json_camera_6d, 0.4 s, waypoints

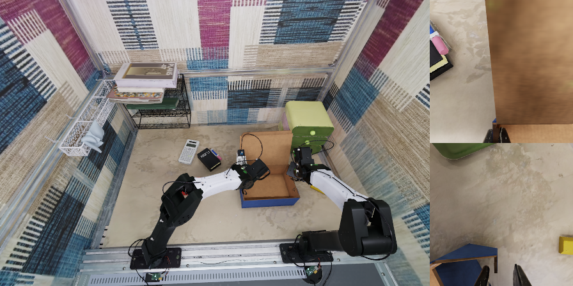R 402 142 891, 28 15 95, 88 35 -32, 24. L 121 141 902, -2 -6 100, 100 -5 2, 5. Camera 883, -3 -63 -78
{"right": {"position": [0.402, 0.142, 0.891], "rotation": [0.378, -0.925, 0.034, 0.883, 0.349, -0.315], "gripper": 0.024}, "left": {"position": [0.121, 0.141, 0.902], "rotation": [-0.049, -0.997, -0.062, 0.999, -0.050, 0.017], "gripper": 0.005}}

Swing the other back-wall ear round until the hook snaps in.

{"right": {"position": [0.399, 0.113, 0.858], "rotation": [0.378, -0.926, 0.011, 0.887, 0.358, -0.292], "gripper": 0.024}, "left": {"position": [0.121, 0.141, 0.902], "rotation": [-0.049, -0.997, -0.062, 0.999, -0.050, 0.017], "gripper": 0.000}}
